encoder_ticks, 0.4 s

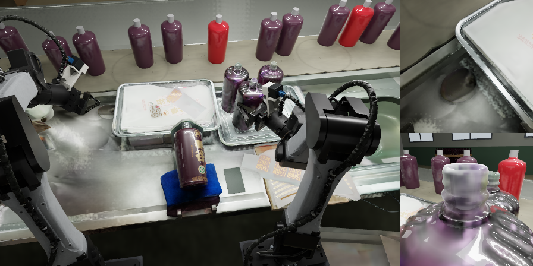R joints -17 110 29 82 -47 0, 415 -226 141, 86 51 1, 51 -86 1, 79. L joints 16 115 92 -38 35 45, 490 275 138, 54 -43 -72, -62 -78 0, 85. Camera -113 4 711, 59 -8 -80, -13 -99 1
1855,3304,2379,2980,1508,2044,79,2235,3356,3096,1613,2441,2566,85

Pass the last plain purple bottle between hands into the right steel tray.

1846,3339,2370,2996,1504,2038,39,2246,3425,3063,1699,2453,2588,86
